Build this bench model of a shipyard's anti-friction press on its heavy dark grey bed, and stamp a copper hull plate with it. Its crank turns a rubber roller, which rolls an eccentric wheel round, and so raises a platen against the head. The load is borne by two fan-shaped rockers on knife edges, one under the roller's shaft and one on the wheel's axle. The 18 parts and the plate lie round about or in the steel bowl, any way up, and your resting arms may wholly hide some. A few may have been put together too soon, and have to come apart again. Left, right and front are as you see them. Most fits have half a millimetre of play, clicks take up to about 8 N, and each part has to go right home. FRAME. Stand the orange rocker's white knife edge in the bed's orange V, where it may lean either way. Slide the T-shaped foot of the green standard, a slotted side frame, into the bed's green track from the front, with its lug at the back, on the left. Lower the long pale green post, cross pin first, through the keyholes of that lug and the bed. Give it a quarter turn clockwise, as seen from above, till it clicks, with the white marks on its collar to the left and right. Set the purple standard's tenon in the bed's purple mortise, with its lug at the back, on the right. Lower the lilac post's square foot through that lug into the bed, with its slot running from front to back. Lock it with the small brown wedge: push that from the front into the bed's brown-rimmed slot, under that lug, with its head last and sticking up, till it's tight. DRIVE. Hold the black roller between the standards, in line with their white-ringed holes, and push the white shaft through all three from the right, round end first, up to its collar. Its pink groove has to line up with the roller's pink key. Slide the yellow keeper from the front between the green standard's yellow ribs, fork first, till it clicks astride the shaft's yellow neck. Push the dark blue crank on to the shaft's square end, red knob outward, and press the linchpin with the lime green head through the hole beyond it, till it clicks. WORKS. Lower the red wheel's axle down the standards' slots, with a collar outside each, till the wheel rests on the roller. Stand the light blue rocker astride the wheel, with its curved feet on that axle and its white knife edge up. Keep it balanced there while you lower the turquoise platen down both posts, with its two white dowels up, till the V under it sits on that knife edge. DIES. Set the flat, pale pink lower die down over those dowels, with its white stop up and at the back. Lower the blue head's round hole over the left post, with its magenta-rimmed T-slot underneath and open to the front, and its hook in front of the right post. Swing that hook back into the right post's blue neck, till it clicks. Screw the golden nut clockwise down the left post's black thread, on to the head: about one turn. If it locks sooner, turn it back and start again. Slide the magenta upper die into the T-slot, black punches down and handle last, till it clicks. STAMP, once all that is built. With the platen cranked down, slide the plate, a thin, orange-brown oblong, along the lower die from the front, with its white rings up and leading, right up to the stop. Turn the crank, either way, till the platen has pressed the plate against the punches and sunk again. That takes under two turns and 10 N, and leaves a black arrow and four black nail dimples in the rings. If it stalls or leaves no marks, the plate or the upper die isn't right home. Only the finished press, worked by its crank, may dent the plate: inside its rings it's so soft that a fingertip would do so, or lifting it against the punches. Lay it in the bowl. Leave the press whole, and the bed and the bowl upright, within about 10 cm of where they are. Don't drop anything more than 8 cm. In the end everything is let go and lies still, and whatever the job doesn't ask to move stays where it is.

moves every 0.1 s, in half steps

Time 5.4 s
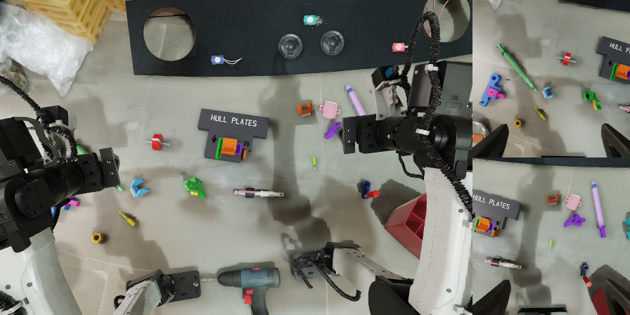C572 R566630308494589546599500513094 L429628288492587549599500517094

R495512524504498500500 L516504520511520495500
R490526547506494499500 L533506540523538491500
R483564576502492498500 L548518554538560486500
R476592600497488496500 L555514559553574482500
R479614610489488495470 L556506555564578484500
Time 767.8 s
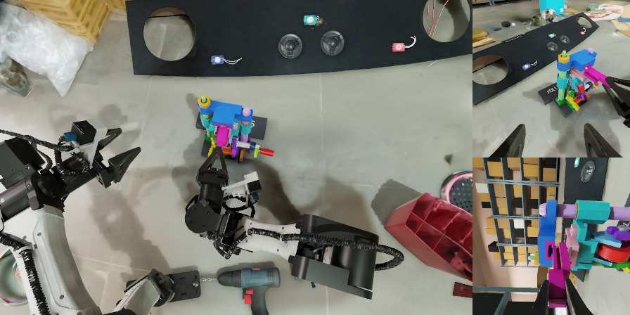C572 R490654306515501599505600499016 L443635304564534569573501432060

R494490497502494504490
R495490493502494504490
R493490491502492504490
R495490491502492504490
R495490491502492504490
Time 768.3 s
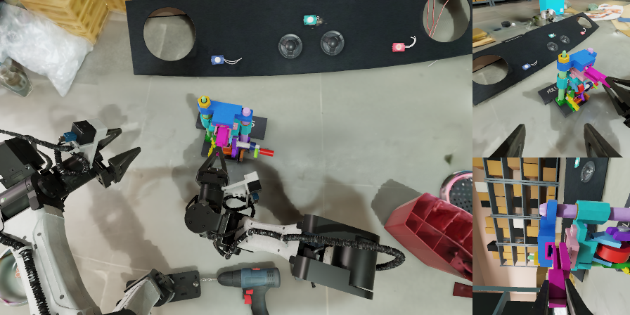C572 R490654306514501599506600498016 L443635304564534569573501432060

R495490491503492506490
R495490491503492506490
R495490491503492506490
R495490491502494504490
R495490493502496504490
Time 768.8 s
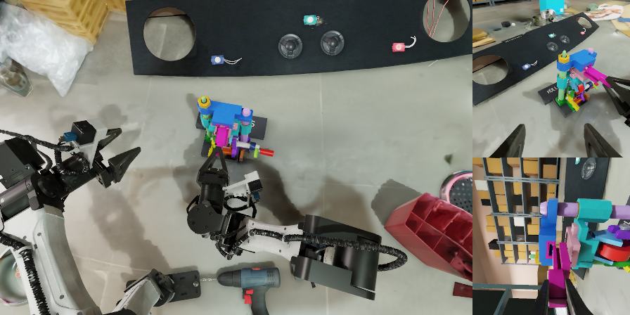C572 R490653306512500599504600499016 L443635304564534569573501432060

R497494494
R500498496
R502502496
R502502496
R502502496
R502502496
R502502496
R502502498
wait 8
R506502503
R507502505
R507502507500504500490
R507502509
R507502511
R507502511500506500490
R506502513
R506502513
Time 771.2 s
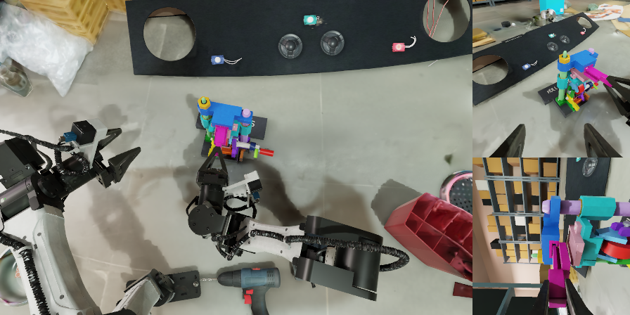C572 R489653305511500599503600500015 L443635304564534569573501432060

R504500515
R504502517500506500490
R504502519500506500490
R504500519500506500490
R502502518
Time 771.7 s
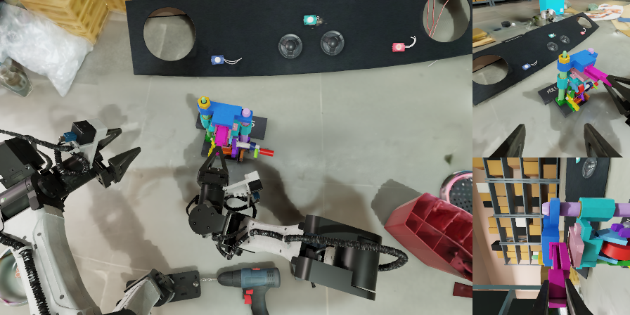C572 R490653306512500599502600500015 L443635304564534569573501432060

R502502518
R502502518
R502502516
R502502516
R500502514
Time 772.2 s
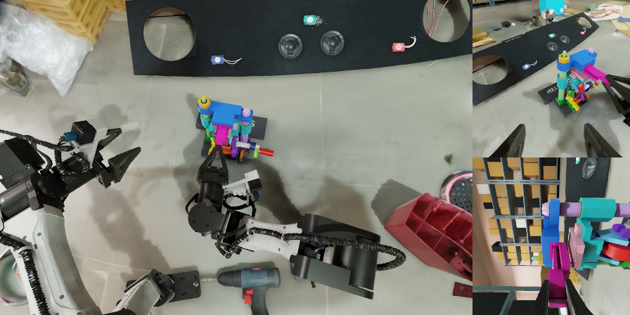C572 R490653307513500599501600500015 L443635304564534569573501432060

R501502510
R501502508
R502502504
R502502504
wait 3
R500504502
R500504504498502498490
R498504504
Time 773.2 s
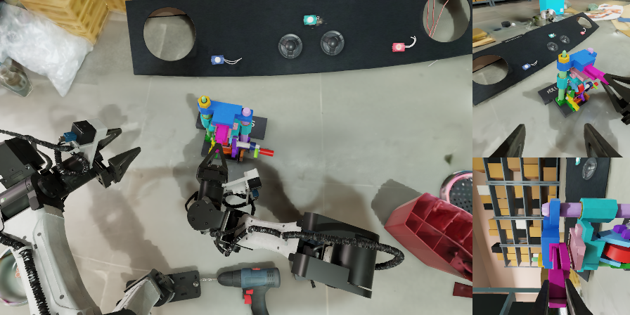C572 R490653307514500599501600500015 L443635304564534569573501432060

R496504503498504500490
R497504508
R497502512
R498502516
R501502522
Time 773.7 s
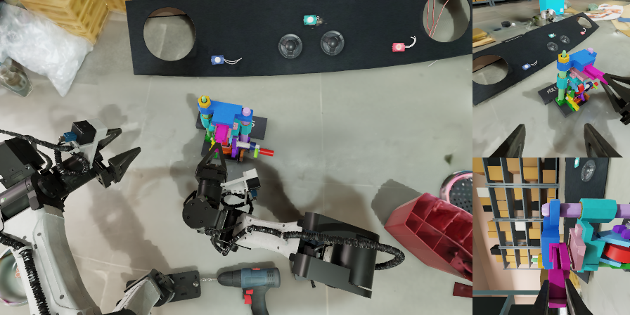C572 R490652308516501599501600499015 L443635304564534569573501432060

R503502529
R506502533
R508502537
R509502541500502498490
R509502543
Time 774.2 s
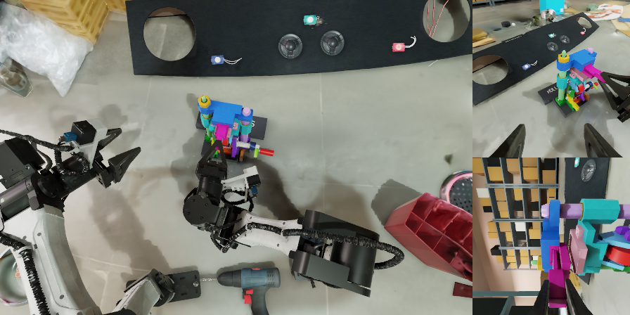C572 R490652310516501599501600499015 L443635304564534569573501432060

R510504548
R512504552
R513504556
R519504559500504496490
R523504559
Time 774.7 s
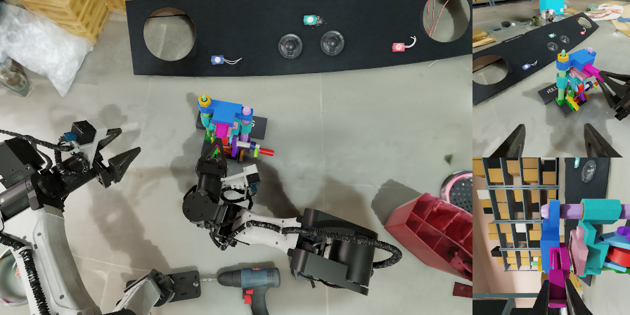C572 R490652311517500599500600500015 L443635304564534569573501432060

R523506557
R523506555
R522508555
R522508555
R522508555
R522508555
R522508555
R522508555
R522508553
R522508553
R522508553
R522508553
R522508553
R500500500500500500490
hold
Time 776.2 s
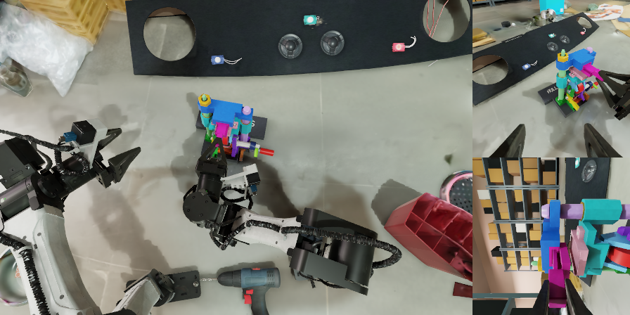C572 R490652311517500599500600500015 L443635304564534569573501432060

R494500497
R496498503
R496498503
R503496510502502502490
R510496517502504502490
R512496520
R511496522
R511496522
R511496522
R511496522
R511496522
R512496520
R512496520
R512496520
R512496520
R512496520
R512496520
R512496520
R512496520
R512496520
R510496517
R508496517
R513496522502506502490
R519496528502508502490
R519496526502508502490
R517496526502508502490
R517496526502508502490
R517496526502506502490
R517496526502506500490
R517496524502506500490
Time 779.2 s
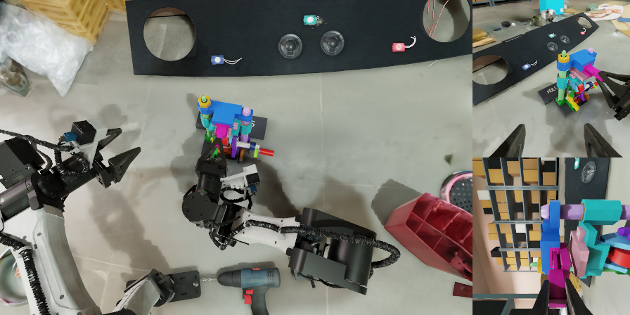C572 R490652311518500598500600499015 L443635304564534569573501432060

R517496524502506500490
R517496522500506500490
R517496522500506500490
R517496522500506500490
R518496520502506502490
R518496520502506502490
R516496520500506500490
R516496520500506500490
R516496520500506500490
R516496520502506502490
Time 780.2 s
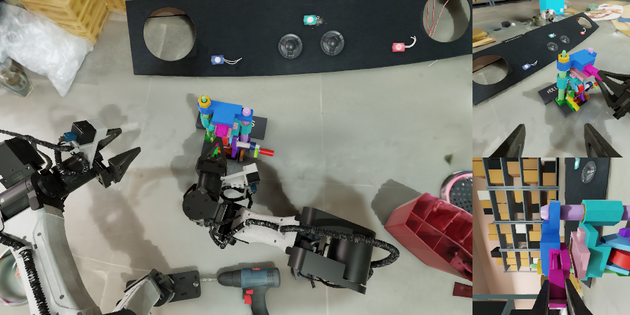C572 R490652312518500598500600500015 L443635304564534569573501432060

R516496518502506502490
R516496518500506500490
R516496518500506500490
R516496518500506500490
R516496518502506502490
R516496518502506502490
R514496520
R512496520
R513496524
R512496530
R514496532
R516496536
R517496540
R519496545
R518496547
R520496551
R522496553
R523496557
R523496555
R523496555
R523496555
R523496555
R523496555
R523498555
R523498555
R522498555
R523498555
R523498555
R524498553
R524498553
R524498553
R500500500500500500490
hold
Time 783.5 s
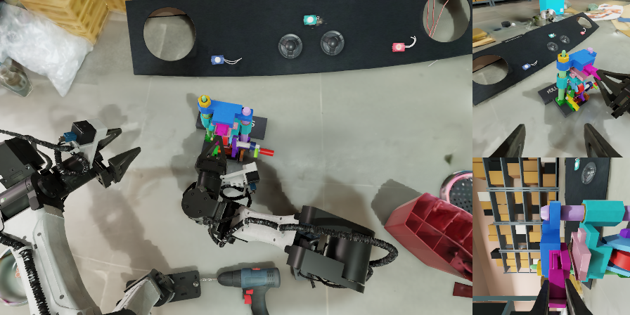C572 R490652312519500598500600499015 L443635304564534569573501432060

R498500496
R498498498
R498498496
R498498496
R504498502
R509498509502502502490
R514498514502504502490
R518498518502506500490
R518498518502506502490
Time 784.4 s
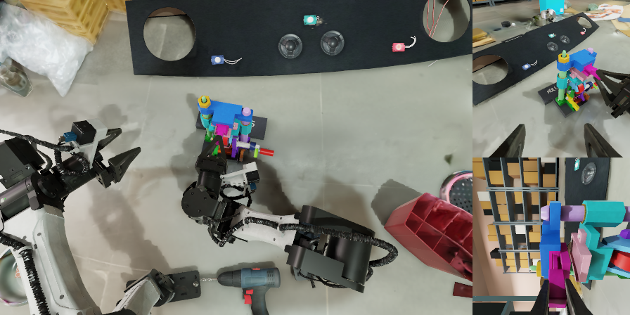C572 R490652313519500598501600499015 L443635304564534569573501432060

R518498518502506502490
R516498518502506500490
R516498516502506500490
R516498516502506500490
R516498516
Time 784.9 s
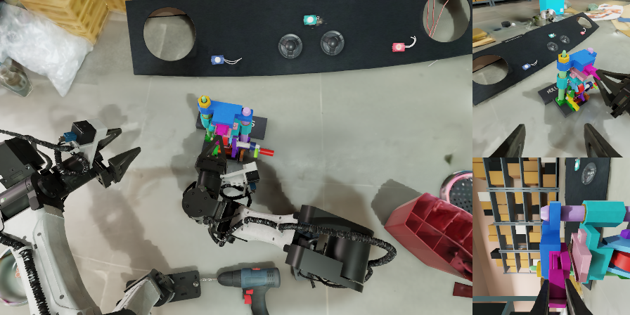C572 R490652313519500598501600500015 L443635304564534569573501432060

R518498516
R516498516
R516498516
R516498516
R516498516
R518498516
R518498516
R516498516
R518498516
R507498507502502502490
R498498498502500502490
R500498500502500502515
R500498500502500502515
R500498500502500502513
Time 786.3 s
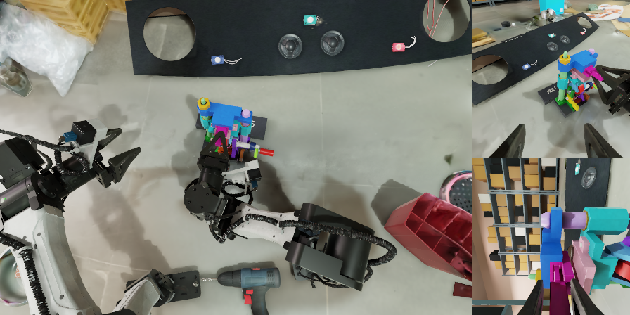C572 R492652315522500598502600499028 L443635304564534569573501432060

R489498489502496504500
R482498484502492504500
R486498486502494504500
R483498474502490504500
R482498464502488502500
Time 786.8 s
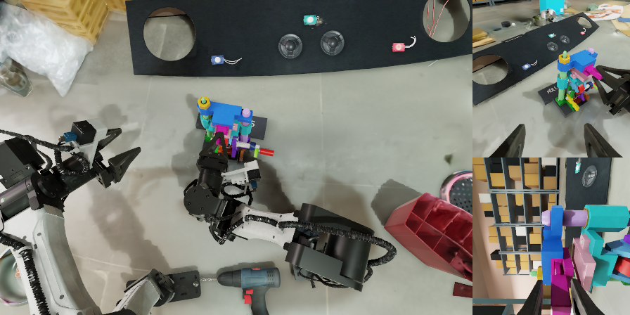C572 R490652313520500598500600500028 L443635304564534569573501432060

R485500454500486500500
R492502447498484498500
R500502448498484496500
R506494452500486500500
R510492471500492500500
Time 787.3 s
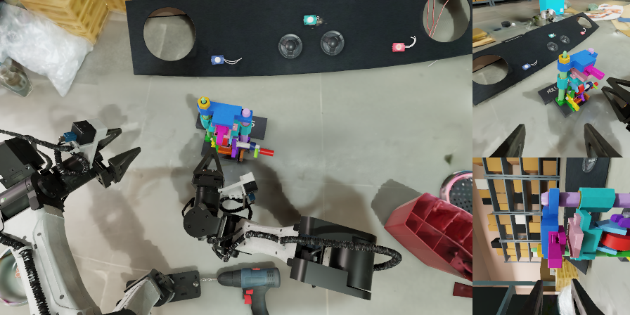C572 R486653304509500600502600500029 L443635304564534569573501432060

R512492485
R513492494
R515492494
R515492494
R511492495
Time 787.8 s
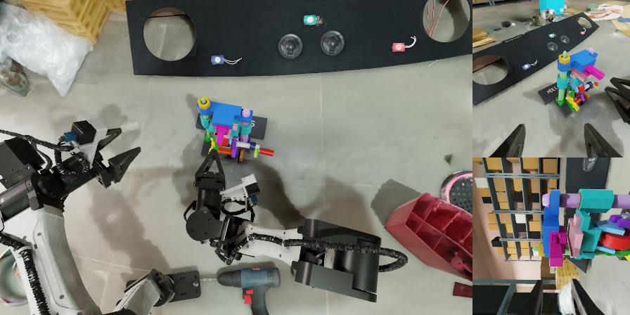C572 R488652303508500600502600500029 L443635304564534569573501432060

R504494497
hold
R502504498
R502504500
hold
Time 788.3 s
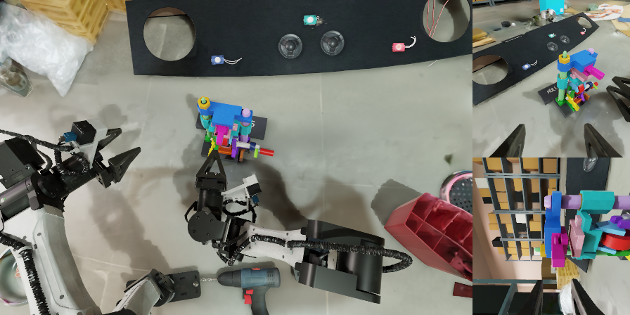C572 R488652302508500600501600500029 L443635304564534569573501432060

hold
hold
R503500490498488482500
R505500478496474463500
R520498470495458441500
R524498471493446425500
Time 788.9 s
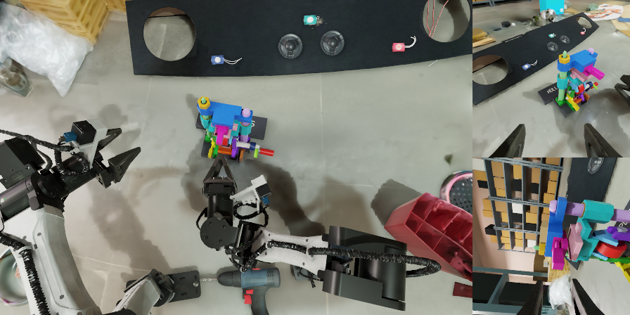C572 R493651299499501600518598499029 L443635304564534569573501432060

R527504477493444412500 L508506501488490513500
R522512483493442406500 L516512500479478526500
R518524488492444402500 L540506499485460544460
R523534493492446398500 L561496495497446560460
R523536495492446400531 L567484498526434550460
